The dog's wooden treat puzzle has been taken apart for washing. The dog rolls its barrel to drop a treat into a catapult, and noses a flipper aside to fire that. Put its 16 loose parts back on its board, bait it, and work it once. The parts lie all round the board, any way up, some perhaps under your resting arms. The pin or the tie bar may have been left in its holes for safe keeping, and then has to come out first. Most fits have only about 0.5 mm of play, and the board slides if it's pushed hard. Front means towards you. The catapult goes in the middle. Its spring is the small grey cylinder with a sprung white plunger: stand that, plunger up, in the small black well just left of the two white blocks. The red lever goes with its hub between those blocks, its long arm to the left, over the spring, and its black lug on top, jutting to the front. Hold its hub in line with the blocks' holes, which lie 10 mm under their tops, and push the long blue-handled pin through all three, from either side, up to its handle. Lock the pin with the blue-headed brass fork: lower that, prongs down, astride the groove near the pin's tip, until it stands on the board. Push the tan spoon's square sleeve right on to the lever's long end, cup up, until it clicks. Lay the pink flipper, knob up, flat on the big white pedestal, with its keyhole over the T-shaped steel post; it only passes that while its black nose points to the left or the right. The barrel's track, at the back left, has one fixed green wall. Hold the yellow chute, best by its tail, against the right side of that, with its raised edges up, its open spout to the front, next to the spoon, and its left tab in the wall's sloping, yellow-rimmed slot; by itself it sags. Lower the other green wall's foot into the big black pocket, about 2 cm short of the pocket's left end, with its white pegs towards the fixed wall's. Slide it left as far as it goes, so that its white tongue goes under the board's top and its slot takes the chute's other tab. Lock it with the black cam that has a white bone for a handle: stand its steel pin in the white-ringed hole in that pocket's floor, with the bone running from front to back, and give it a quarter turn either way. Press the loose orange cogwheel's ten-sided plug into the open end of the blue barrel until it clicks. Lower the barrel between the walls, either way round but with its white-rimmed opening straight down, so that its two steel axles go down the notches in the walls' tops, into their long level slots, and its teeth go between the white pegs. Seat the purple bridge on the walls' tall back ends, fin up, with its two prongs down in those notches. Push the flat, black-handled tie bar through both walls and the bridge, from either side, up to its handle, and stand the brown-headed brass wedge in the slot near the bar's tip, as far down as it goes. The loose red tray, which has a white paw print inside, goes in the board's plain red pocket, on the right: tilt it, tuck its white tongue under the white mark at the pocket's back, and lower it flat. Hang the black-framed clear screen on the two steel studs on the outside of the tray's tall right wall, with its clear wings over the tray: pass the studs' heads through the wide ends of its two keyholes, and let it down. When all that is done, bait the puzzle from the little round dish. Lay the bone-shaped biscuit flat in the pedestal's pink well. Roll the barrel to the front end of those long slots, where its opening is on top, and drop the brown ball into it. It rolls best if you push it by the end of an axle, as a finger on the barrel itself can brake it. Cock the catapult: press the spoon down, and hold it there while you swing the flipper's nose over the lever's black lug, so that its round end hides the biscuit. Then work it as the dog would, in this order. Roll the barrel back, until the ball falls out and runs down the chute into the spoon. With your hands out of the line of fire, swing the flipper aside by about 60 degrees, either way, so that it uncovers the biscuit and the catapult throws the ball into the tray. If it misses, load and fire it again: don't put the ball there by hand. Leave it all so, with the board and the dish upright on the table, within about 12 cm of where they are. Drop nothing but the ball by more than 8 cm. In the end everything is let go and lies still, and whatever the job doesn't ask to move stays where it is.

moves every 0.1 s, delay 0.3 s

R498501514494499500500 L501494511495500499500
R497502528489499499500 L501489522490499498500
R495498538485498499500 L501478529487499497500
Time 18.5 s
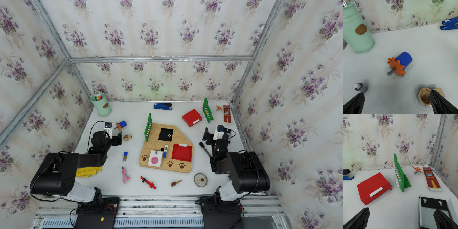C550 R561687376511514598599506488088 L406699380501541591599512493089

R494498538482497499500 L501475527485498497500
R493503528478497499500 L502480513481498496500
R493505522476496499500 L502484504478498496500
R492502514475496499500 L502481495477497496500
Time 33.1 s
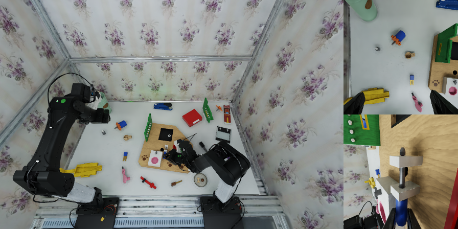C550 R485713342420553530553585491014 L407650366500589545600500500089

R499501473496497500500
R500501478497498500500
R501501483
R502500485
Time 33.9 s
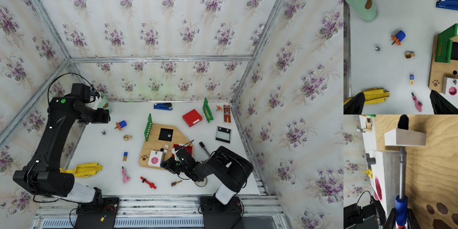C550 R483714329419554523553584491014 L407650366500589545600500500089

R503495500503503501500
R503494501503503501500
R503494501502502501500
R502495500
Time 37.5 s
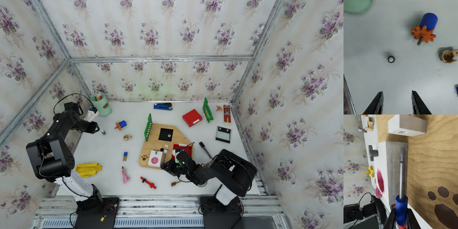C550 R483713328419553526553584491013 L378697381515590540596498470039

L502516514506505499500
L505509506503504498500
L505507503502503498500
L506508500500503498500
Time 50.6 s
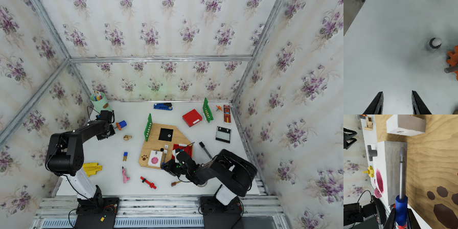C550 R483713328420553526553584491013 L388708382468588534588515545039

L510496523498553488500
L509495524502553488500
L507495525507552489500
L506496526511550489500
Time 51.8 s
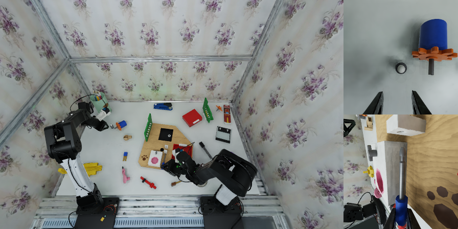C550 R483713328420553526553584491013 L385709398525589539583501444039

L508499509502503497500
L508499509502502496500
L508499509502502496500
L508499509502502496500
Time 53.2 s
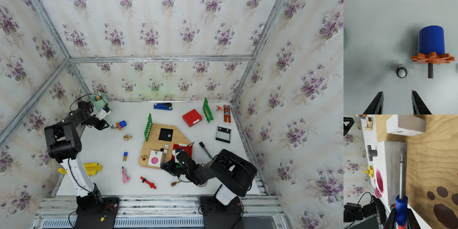C550 R483713328420553526553584491013 L386708400527587540582501443039

L505502504
L505502504
L505502504
L505502504
L504501504
L504500503
L503499502
L503499502
L502499502
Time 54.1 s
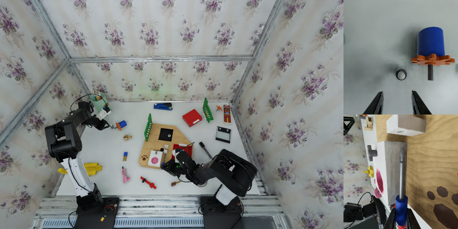C550 R483713328420553526553584491013 L386709400529587540582500442039

L506507505500499501500
L510514506
L512518507500498502500
L510520505499497502500
L504518501498497502500
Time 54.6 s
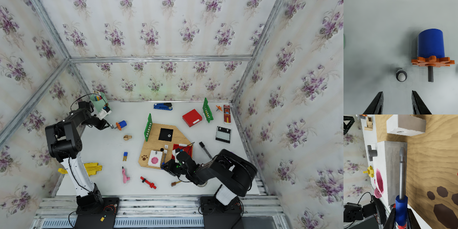C550 R483713328420553526553584491013 L388709402529586541581500441039

L500516501498497502500
L499515500498497502500
L500516500498497502500
L501516501498497502500
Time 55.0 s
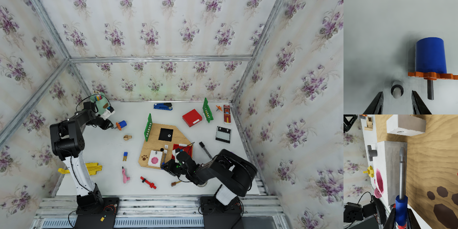C550 R483713328420553526553584491013 L391713404529586542581501441039

L501517500498497502500
L501515499497498501500
L500513498497498501500
L500511497497498501500
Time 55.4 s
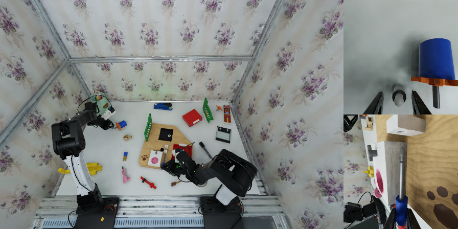C550 R483713328420553526553584491013 L391715405528586542581502442039

L500507498498498501500
L499505498499498502500
L499505498499498502500
L499505498499498502500
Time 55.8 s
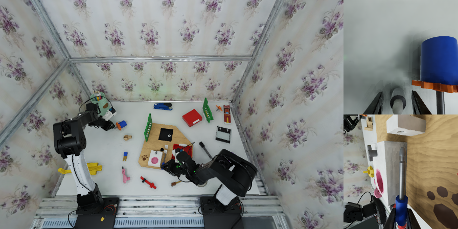C550 R483713328420553526553584491013 L392717405529586541581501442039

L499505497498498501500
L499505497498498501500
L500505496498498501500
L500506496498498501500
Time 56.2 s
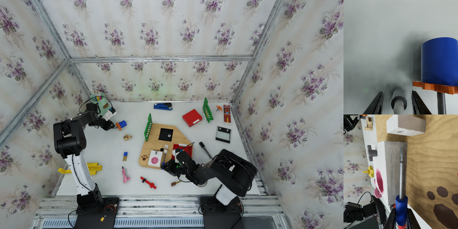C550 R483713328420553526553584491013 L392717406528586542581502442039

L499506496498498501500
L499505496498498501500
L500505496498498501500
L500506496498498501500
L500506496498498501500
L499505496498498501500
L500506496498498501500
L499506496498498501500
L500506496498498501500
L500505496498498501500
L500505496498498501500
L499506496498498501500
L499506496498498501500
L500506496498498501500
L500506496498498501500
L500505496498498501500
L500506496498498501500
L500506496498498501461
L500506496498498501461
L500506496498498501482
L500506496498498501482
L500505496498498501482
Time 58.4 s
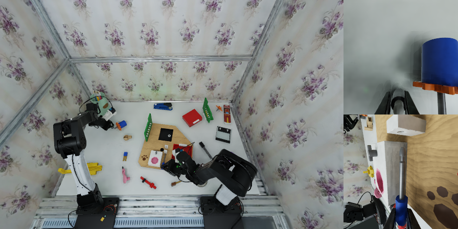C550 R483713328420553526553584491013 L392717406528586542581502442019

L500505496498498501490
L499505495498499502490
L500506495
L500505495
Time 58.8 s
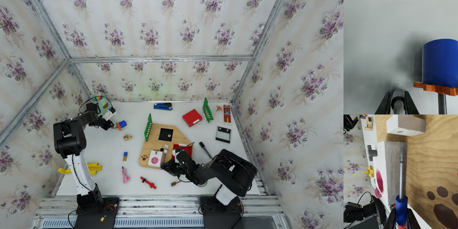C550 R483713328420553526553584491013 L392717406528586543582501443019

L500505495
L499505495
L500505495
L499505495
L500495495
L500485495
L504469492498501501490
L508454490498502501490
L519440488499505501490
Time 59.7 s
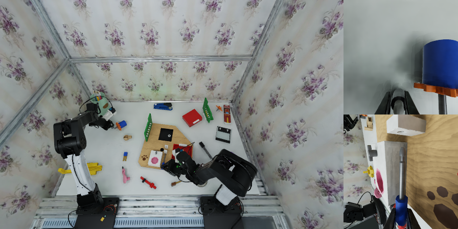C550 R483713328420553526553584491013 L392717406528586543582502443019

L527431489502508501490
L541430484503513501490
L550435477502516500490
L561441469501520500490
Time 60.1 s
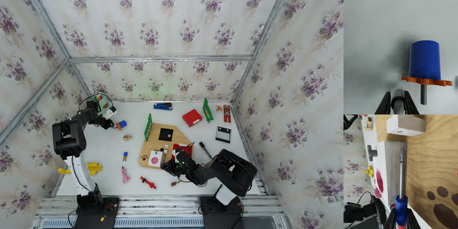C550 R483713328420553526553584491013 L396708403529588538580500440019

L569444465501523499490
L575449460501526498490
L577454458502528497490
L577463455502529497490
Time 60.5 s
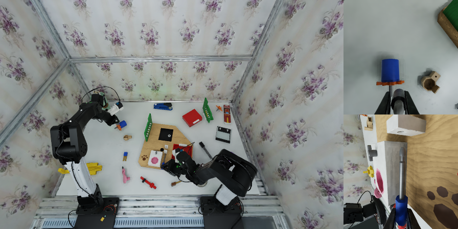C550 R483713328420553526553584491013 L415693396534588533568501427019

L576470454502530497490
L570480455501529497490
L564488456500528497490
L556495459500525496490
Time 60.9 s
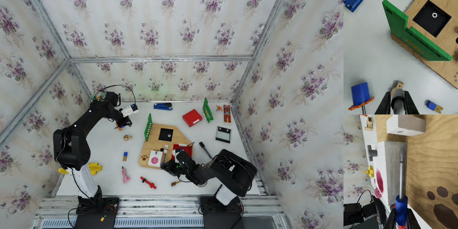C550 R483713328420553526553584491013 L440685384543588521543501410019

L552501462500523496490
L554512462500524496490
L559520464501525496490
L555530471501523495490
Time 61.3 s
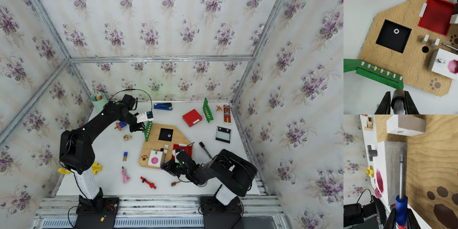C550 R483713328420553526553584491013 L461686371547588507517499401019

L549538477501520496490
L533538487501513496490
L524534495502509495490
L515526501502505495490
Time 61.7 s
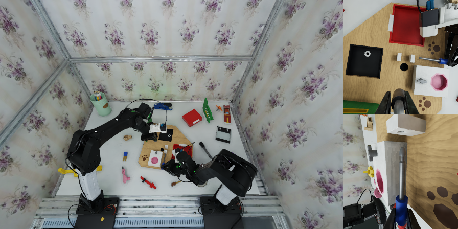C550 R483713328420553526553584491013 L479695359548587495492498400019

L510522504502504495490
L506512504502503496490
L505504502501502496490
L504498500501502496490
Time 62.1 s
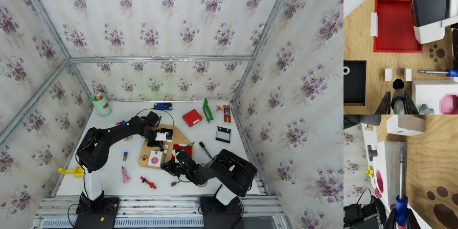C550 R483713328420553526553584491013 L483707358548587492487499401019

L503496499500502497490
L502497498499502497490
L502496498499502497490
L502496498499502497490
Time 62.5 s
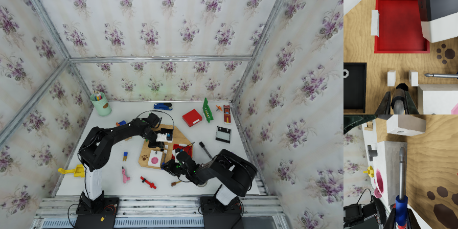C550 R483713328420553526553584491013 L484709359549587494486501401019

L502496498499502497490
L502496497499502497490
L502496497499502498490
L502496497499502498490
L502496497499502498490
L501496497499502498490
L501496497499502498490
L501497497
L501496498
L501497498
L501497498
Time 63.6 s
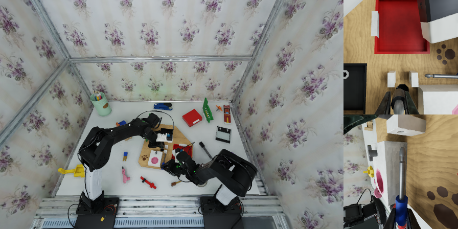C550 R483713328420553526553584491013 L484709359550586493486501401019

L501497498
L501496498
L501497498
L501497498
L500497498
L500497498
L500497499
L500497499
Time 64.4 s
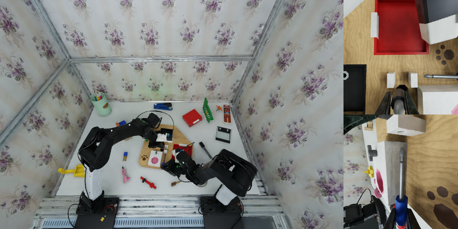C550 R483713328420553526553584491013 L484709358551586493485501401019

L500497499
L500500498
L499503497
L499506496
L498509496
L499506498
L500503500
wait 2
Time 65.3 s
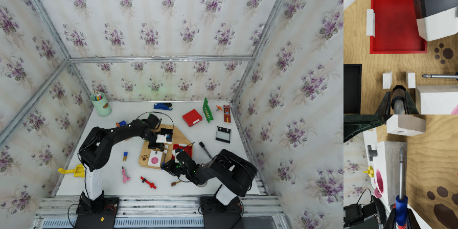C550 R483713328420553526553584491013 L483711357550586492485500401019

hold
hold
L500503499
L500506499499500501490
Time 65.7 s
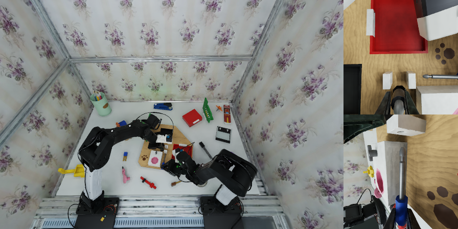C550 R483713328420553526553584491013 L484711357551586492485500401019

L499508499498500502490
L499510499497500502490
L499507500
L499504499
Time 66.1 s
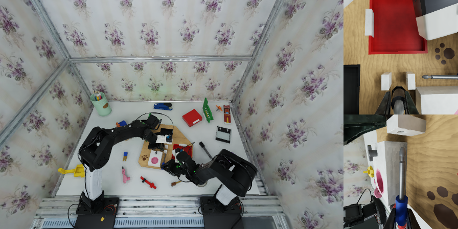C550 R483713328420553526553584491013 L484712357550586492484500401019

L498502499
L498501498
L499500498
L499501498
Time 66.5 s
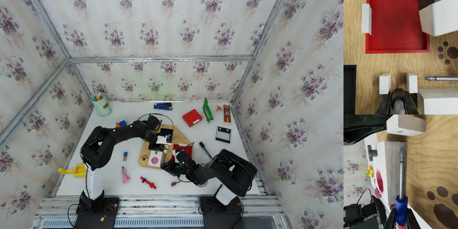C550 R483713328420553526553584491013 L484714357550586491484499401019

L499500498
L498500499
L498500499
L498500498
L499500498
L499500498
L499500498
L499500498
L499500498
L499500499
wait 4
L499501500501499500490
L499503500502500498490
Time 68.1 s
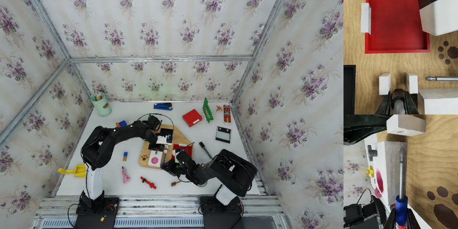C550 R483713328420553526553584491013 L484714357550586491484498401019

L499503500502500498490
L499503499
L500501498
hold
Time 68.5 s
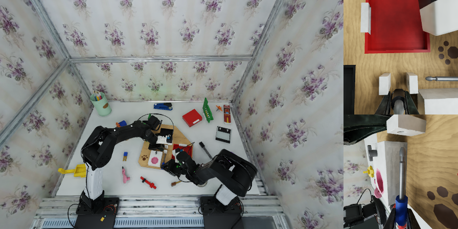C550 R483713328420553526553584491013 L484715357550586491484499401019

hold
hold
hold
hold
L499498499
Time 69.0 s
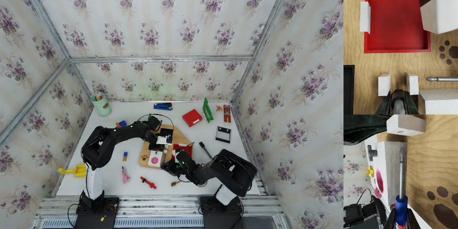C550 R483713328420553526553584491013 L484715357550586491484499401019

L499497499
L499496499
L499496498
L500496498
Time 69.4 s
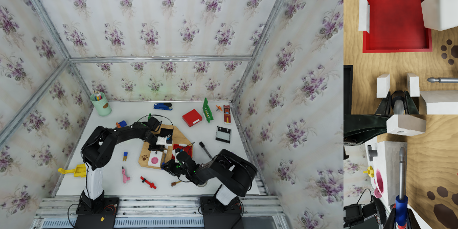C550 R483713328420553526553584491013 L484716357551586491484500401019

L500496498
L500496499
L499496499
L499496499
L500496499
L500496498
L500496498
L499496499
L499496499
L499496499
L500496498
L500496498
L499496498
L499496499
L500498499500500500514
L500500500500500500507
L496492501500500500505
L491485501
L486475502500500500516
L482466504501500500516
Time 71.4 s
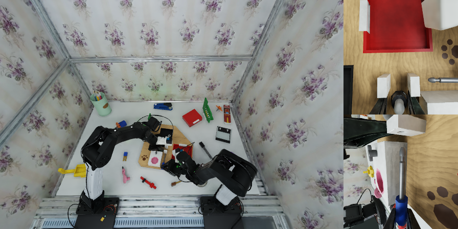C550 R483713328420553526553584491013 L484716357551586491484499401026

L476460499501502500510
L473458492500504501500
L463459480500509500500
L454461468500513500500
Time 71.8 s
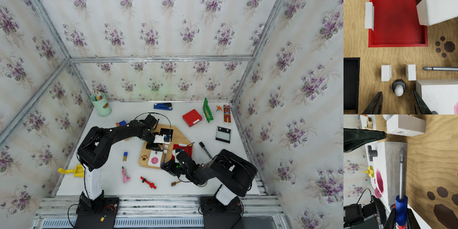C550 R483713328420553526553584491013 L479710357551586491484499401041

L447472451499518498500
L444484436497522497500
L450501425496524495500
L458511422497525492500
